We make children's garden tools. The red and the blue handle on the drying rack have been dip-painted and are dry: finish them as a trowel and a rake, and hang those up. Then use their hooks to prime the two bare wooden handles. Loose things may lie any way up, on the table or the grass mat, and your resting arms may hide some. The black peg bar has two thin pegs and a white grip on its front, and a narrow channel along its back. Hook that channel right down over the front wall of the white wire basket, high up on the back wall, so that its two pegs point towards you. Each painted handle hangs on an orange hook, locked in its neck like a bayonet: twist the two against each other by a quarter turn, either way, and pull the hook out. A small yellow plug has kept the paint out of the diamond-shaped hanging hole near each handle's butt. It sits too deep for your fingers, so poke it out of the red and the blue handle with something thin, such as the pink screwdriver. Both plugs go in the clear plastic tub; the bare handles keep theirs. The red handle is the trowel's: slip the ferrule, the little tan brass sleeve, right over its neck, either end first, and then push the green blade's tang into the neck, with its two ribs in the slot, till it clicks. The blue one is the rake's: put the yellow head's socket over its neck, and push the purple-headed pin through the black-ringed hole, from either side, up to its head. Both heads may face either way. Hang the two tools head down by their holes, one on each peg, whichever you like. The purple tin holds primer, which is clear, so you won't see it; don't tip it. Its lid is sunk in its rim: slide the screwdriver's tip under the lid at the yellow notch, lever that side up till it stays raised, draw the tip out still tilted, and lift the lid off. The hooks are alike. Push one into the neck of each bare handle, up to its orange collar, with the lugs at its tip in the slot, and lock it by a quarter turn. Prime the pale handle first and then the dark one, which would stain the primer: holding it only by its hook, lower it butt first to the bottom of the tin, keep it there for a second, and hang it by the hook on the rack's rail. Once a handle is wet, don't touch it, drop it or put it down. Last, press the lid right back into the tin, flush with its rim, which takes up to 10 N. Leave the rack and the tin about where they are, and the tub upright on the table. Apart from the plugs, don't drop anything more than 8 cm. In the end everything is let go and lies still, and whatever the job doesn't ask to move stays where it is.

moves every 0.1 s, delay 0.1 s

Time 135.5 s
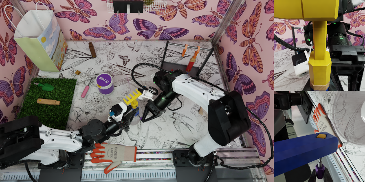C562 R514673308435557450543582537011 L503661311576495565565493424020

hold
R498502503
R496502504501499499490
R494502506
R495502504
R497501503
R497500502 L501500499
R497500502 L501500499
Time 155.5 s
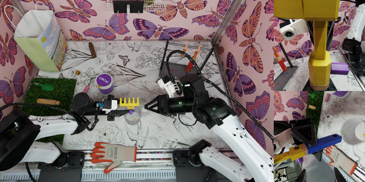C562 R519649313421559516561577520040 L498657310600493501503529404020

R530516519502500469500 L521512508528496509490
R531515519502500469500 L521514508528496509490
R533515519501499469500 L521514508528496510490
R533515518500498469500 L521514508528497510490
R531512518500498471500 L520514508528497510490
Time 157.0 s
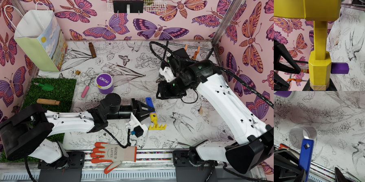C562 R533655328466593514592529527042 L519669314597519513486594470020

R507499500498502496500 L517509508525499512490
R506499501499502497500 L512508506519499509490
R504500501 L510508506516499508490
R503501500 L510506506514499507490
L512503505513500506490
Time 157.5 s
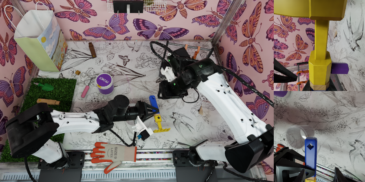C562 R534655328470594514593526525042 L522672316595526519476597492020

L513501504512501505490
L513501504510501505490
L511501503508501504490
L510501502507501503490
L508500501505501502490
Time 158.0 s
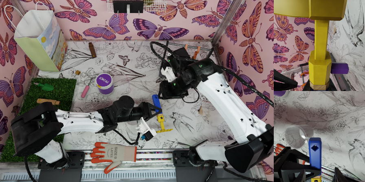C562 R535655327470594513593526525042 L525672317594527522471596503020

L507500501503501502490
L506498501
L506497501
L506497501
L506497501
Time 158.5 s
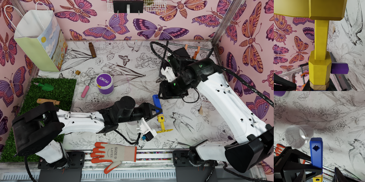C562 R535655328470594514593526525042 L526672317593529523470595504020

L505498500
L502500499
L501502499
hold
hold
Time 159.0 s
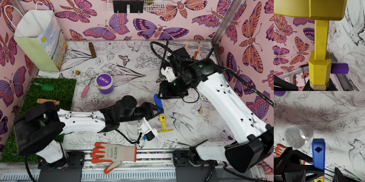C562 R535655328470594514593526525042 L527672317593529523469595505020

hold
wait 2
R495503504501500501500
R490507508503500502500
R488516507502499502500
R489524504
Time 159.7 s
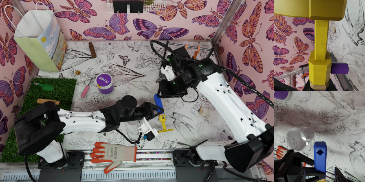C562 R533655330468593517593527525042 L527672317593529523469595505020

R491528499
R493521498
R494517499
R495516499
R495517497
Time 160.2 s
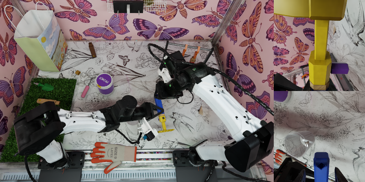C562 R531662331467593517593528525042 L527672317593529522469595505020

R496517496
R497514496
R498514495497499498500
R499515494497499498500
R500517493496499497500
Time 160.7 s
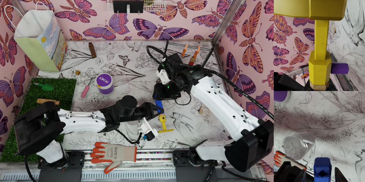C562 R530664331467593517593528525042 L527672317593529522469595505020

R500515492497499498500
R500512494497499498500
R500509494498498498500
R500508494498498498500
R500508494498498498500
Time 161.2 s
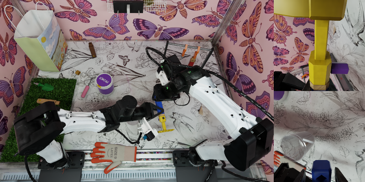C562 R530666331468593516593528525042 L527672317593529522469595505020

R500508494
R501508495
R502506497
R501503499
hold
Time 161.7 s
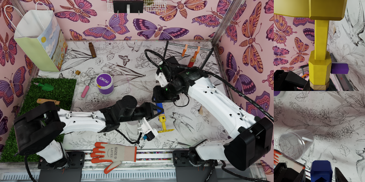C562 R530668329469594513593527525042 L527672317593529522469595505020

R501500500500500500460
R501500500500500500460
R499499499500500501475
R499499499500500501475
R499500499500500501475
R500500499
R500500499 L500499499500500499516
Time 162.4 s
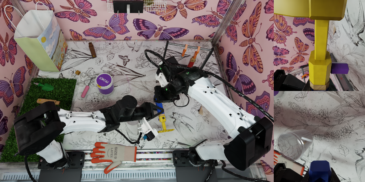C562 R530668330469594514593527525026 L527672317593529522469595505020

R500499499 L500499500500500499516
L500499500501500499512
R499496501 L499503499
R499496501 L499504499
R499496501 L498503499
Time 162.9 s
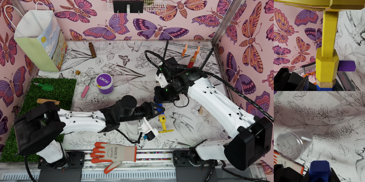C562 R530669329469594513593527525026 L527671317594527522471596506034

R499496501 L498503499
R499496501 L498503499
R499497501 L499503499
R499497501 L499504499
R499497501 L498503499
R499497501 L498504499
R499498501 L499504499
L499503500
L499502500
L499502500
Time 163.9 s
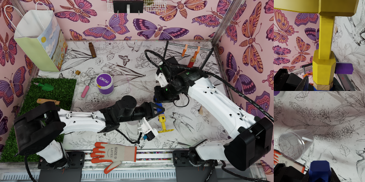C562 R530668329468594513593528525026 L527671317594527522471595506034

L499502500
L499502500
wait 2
L496501499
L492501499499500502500
L484498496
L479491494
L472488492499501501500
L470492491498501504500
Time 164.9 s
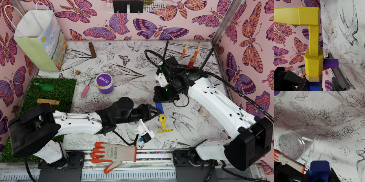C562 R529668329468594513593528525026 L521672315593530522468595505034

L477481494498501503500
L486470497
L495464500500501499500
L502459502502500497500
L504465502502500496500
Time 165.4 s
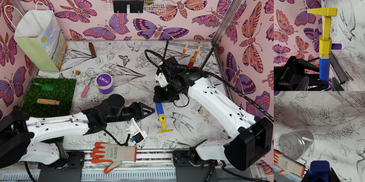C562 R529668329468594513593528525026 L516663314593531521467594505034

L504472501502500497500
R500498506503500499490 L503480501
R500497512506500498490 L502483502
R498493521511500497490 L502484502501500497500
R496491529516500497490 L502483502502500497500
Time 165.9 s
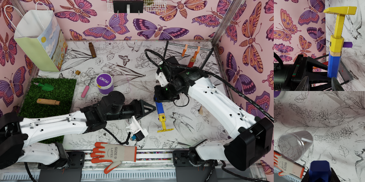C562 R530667331470594517593525525026 L516660314593531521467594505034

R492487537520500496490 L502482502502500497500
R490484543523500496490 L502482502502500497500
R489480547525501496490 L502484502502500497500
R488479550526502496490 L501490501
R491486540521502496490 L500497500
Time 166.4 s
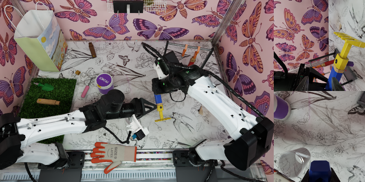C562 R527660343474587541594514530026 L517656314593528522470595506034

R489483540521503497490
R488479541521504497490
R488479539519504498490
R487474540520505499490
R487472541521506499490
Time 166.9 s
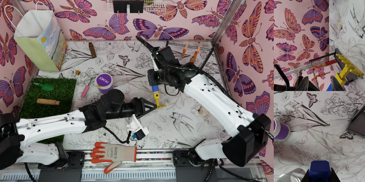C562 R524653354478577559596505529026 L517656314593529522470595506034

R487472539521506500490
R486469540521506500490
R486467541522507501490
R486467539521507501490
R485465539522508501490
